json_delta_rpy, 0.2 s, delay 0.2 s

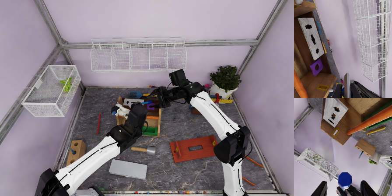R 413 53 269, 10 84 -53, -80 -25 -54, 45. L 382 113 282, 94 -2 -33, 32 -22 92, 9. Camera -60 60 872, 64 1 -77, 0 -100 -2

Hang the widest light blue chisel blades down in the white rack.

{"right": {"position": {"x": -0.2, "y": 0.2, "z": 0.7}, "grip": 0.50}, "left": {"grip": 0.00}}
